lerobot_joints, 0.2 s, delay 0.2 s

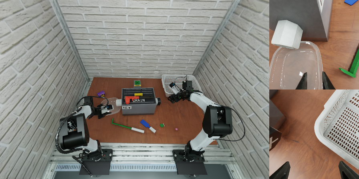R joints -1 96 67 -27 -16 -32, 421 -264 128, 53 27 -80, 56 -82 9, 85. L joints 16 85 42 -30 46 92, 294 263 87, 39 -64 -67, -92 -24 -31, 26. Camera -140 71 865, 65 -1 -76, 0 -100 2
{"right_j1.pos": -0.6, "right_j2.pos": 96.0, "right_j3.pos": 66.8, "right_j4.pos": -27.3, "right_j5.pos": -16.3, "right_j6.pos": -31.9, "right_grip.pos": 89, "left_j1.pos": 15.5, "left_j2.pos": 84.8, "left_j3.pos": 41.9, "left_j4.pos": -30.1, "left_j5.pos": 45.9, "left_j6.pos": 91.6, "left_grip.pos": 28}

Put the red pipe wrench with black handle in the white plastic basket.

{"right_j1.pos": 11.0, "right_j2.pos": 99.2, "right_j3.pos": 81.2, "right_j4.pos": -44.4, "right_j5.pos": 6.6, "right_j6.pos": 0.1, "right_grip.pos": 89, "left_j1.pos": 15.5, "left_j2.pos": 84.8, "left_j3.pos": 41.9, "left_j4.pos": -30.1, "left_j5.pos": 45.9, "left_j6.pos": 91.6, "left_grip.pos": 28}
